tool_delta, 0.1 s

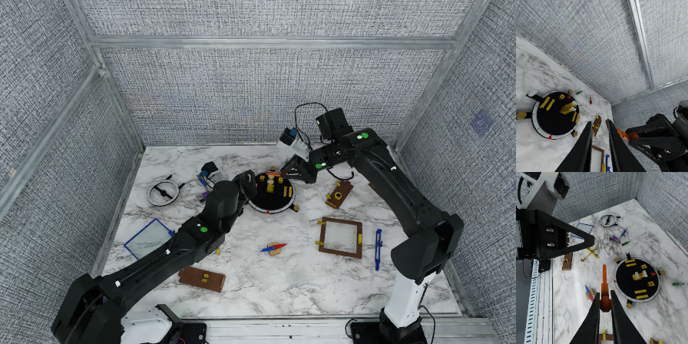R 77 596 482, -76 64 12, 28 15 95, 14. L -28 607 479, 32 20 92, 55 -83 -1, 23. Camera 885, 0 78 63, 100 0 0

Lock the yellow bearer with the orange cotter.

R488523515503506491487 L506445501493486554501
